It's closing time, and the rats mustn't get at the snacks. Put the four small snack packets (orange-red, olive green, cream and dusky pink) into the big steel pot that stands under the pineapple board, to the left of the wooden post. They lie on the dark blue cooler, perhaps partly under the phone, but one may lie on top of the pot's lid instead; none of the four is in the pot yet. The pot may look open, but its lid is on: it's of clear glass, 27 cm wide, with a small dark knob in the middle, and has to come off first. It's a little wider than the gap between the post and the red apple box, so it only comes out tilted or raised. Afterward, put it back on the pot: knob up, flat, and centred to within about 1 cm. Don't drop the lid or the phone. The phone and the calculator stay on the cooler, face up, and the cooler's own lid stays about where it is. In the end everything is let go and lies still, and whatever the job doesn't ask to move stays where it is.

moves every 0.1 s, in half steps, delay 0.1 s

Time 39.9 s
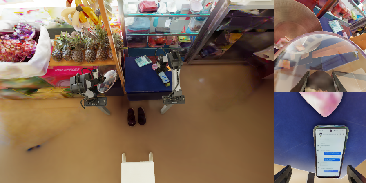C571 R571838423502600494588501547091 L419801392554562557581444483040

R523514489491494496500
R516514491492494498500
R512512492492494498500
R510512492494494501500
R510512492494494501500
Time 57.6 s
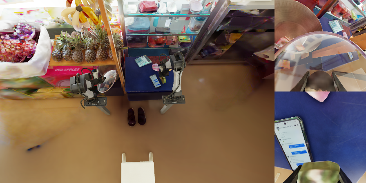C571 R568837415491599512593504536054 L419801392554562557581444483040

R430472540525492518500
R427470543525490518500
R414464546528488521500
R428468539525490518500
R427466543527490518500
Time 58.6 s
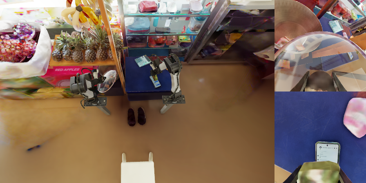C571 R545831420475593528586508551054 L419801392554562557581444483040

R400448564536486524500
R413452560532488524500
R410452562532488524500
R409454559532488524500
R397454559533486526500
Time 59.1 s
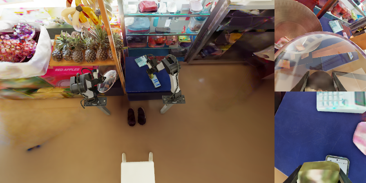C571 R532826425464586537581508558054 L419801392554562557581444483040

R413464550530488523500
R413470548528488523500
R413478548528486521500
R398474551530484523500
R414474544528486523500
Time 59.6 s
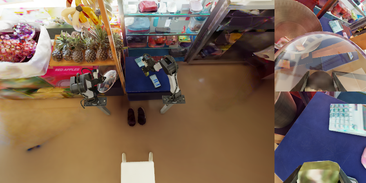C571 R519822429455578543576508565054 L419801392554562557581444483040

R412470544530486523500
R407470547532486524500
R392470552534482524500
R410470543530484521500
R413468542532484524500
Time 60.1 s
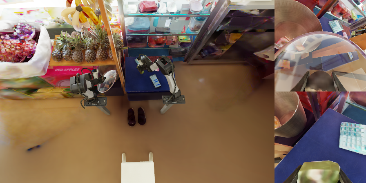C571 R505820434445569547569507572054 L419801392554562557581444483040

R410466543534484524500
R395466548535482526500
R412468538532484522500
R410462535532482524500
R408462537534482524500
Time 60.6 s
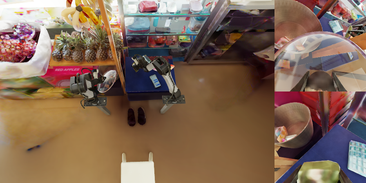C571 R492817438436558550563504578054 L419801392554562557581444483040

R394460544537480527500
R415466532532484524500
R415468524530484523500
R411468523530484523500
R397466528532484524500
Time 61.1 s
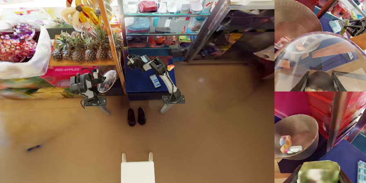C571 R478815443427547550556500583054 L419801392554562557581444483040

R391470519530484523500
R391474510526486522500
R398478508522486519500
R403484505518488518500
R405492503515490516500
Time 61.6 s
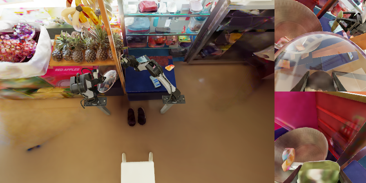C571 R459813446419535548550496587054 L419801392554562557581444483040

R414498501513492513500
R423528497508494508500
R433554495505496503500
R455558498
R478576499500500498500
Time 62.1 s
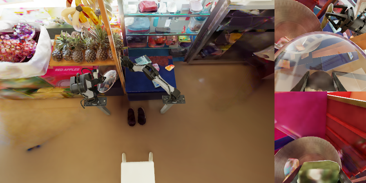C571 R443815445415529544544494590054 L419801392554562557581444483040

R493578503501502496500
R496568507502502498500
R503562505
R508572502501504494500
R509568504501504494500
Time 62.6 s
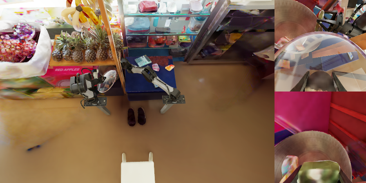C571 R440824443415533542543495590054 L419801392554562557581444483040

R506556510
R505542513504504499500
R507534514506504501500
R507530514506504501500
R507530514508504502500
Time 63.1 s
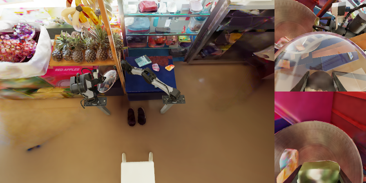C571 R440833442417538540542496591054 L419801392554562557581444483040

R507532514508504502500
R508532512506504501500
R508526512508504502500
R508520512508504502500
R508516512508504502500
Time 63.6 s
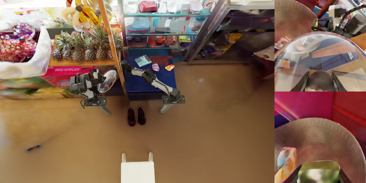C571 R440836442417539540542497591054 L419801392554562557581444483040

R508514512507504504500
R508512512509504504500
R508512512509504504500
R506510512509504504500
R506506512508504502500
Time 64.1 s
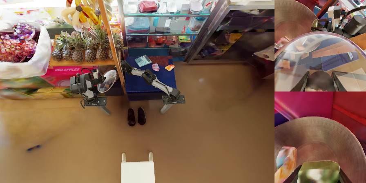C571 R440837442417538540542496591054 L419801392554562557581444483040

R506502512506504501500
R506500510
R505500507
R505500507
R503500505
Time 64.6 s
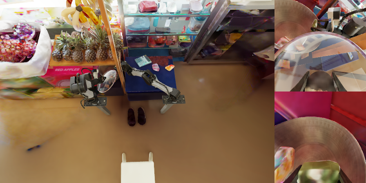C571 R440837443417536542543494590054 L419801392554562557581444483040

R503500505
R503500505
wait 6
R502500502500500500520
R502500502500500500520
R498500498498498500512
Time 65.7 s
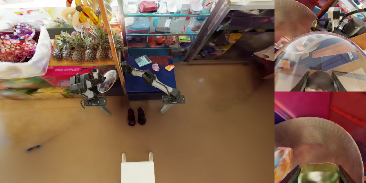C571 R441837445418536544545493589067 L419801392554562557581444483040

R489502483496494499500
R483504474496492501500
R484504472496492499500
R504478484496498499500
R527450500495502497500
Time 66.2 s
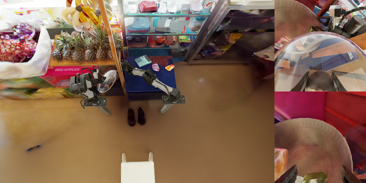C571 R442837447418535546546492588073 L419801392554562557581444483040

R552430514491508494500
R566418525491510494500
R563410537496512499500
R568408542500514500500
R571410539500512500500
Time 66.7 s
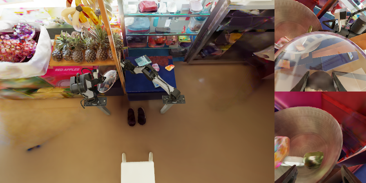C571 R454836444424548545548494588073 L419801392554562557581444483040

R577416530498512498500
R554422526502508500500
R557426527502510498500
R565432523499510496500
R582438518496510491500
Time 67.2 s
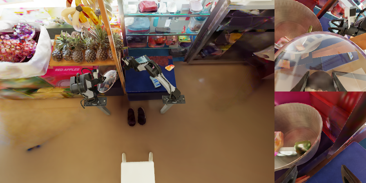C571 R468831446431555546553496585073 L419801392554562557581444483040

R565438523499508494500
R568446527495512493500
R573458523490514490500
R589472516485516486500
R571470514488512489500
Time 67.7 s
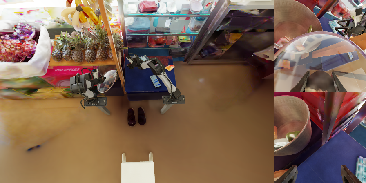C571 R481829448438563547558497581073 L419801392554562557581444483040

R574476517486516489505
R576482517482518488505
R581486514480520487500
R591490516477522485500
R597490516475524484500
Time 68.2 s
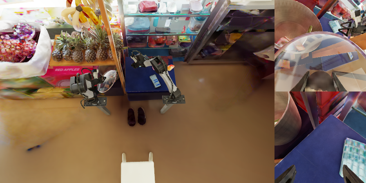C571 R495832451448574544565500576077 L419801392554562557581444483040

R591488514477524485500
R589484516477524485505
R585480521479526485505
R581478522478524487500
R586486519476524486500
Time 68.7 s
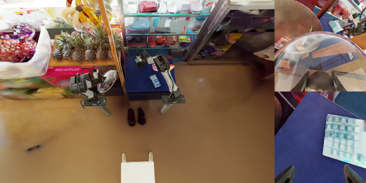C571 R511837453463585537575504567082 L419801392554562557581444483040

R593500513473526484500
R591510504473524482500
R597524497469524481506
R603540488464524478506
R602544484464524478500
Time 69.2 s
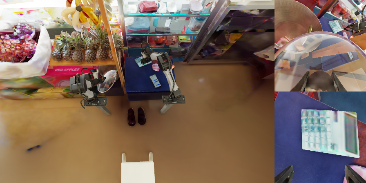C571 R525835459474591532583505555086 L419801392554562557581444483040

R604542482462524477500
R602536482462524477500
R594532482466522480500
R575524476471518483500
R566522470473516484506
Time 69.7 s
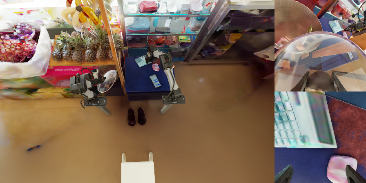C571 R540841462487597519590504543088 L419801392554562557581444483040

R558518472474514486506
R554516479476512486500
R550514478478512489500
R550512476480512489500
R547510474480512489500
